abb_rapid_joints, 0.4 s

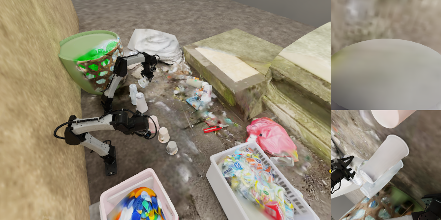R joints -8 69 72 -77 -47 54, 233 -140 268, 29 70 -65, -71 -29 -64, 93. L joints 28 134 122 -80 -2 -8, 392 450 87, -4 3 -100, 59 -81 -4, 66. Camera 251 -718 1034, 17 62 -77, 96 -27 0
T_ROB_R: MoveAbsJ [-8.3,69.2,72.4,-77.4,-47.3,54.4], vmax, fine, tool0;
T_ROB_R: g_MoveTo 93.5;
T_ROB_L: MoveAbsJ [28.2,133.6,122.3,-79.8,-2.2,-7.6], vmax, fine, tool0;
T_ROB_L: g_MoveTo 65.9;

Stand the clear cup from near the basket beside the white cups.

T_ROB_R: g_MoveTo 93.7;
T_ROB_L: MoveAbsJ [9.9,120.3,109.5,-59.4,-19.9,-10.8], vmax, fine, tool0;
T_ROB_L: g_MoveTo 64.1;
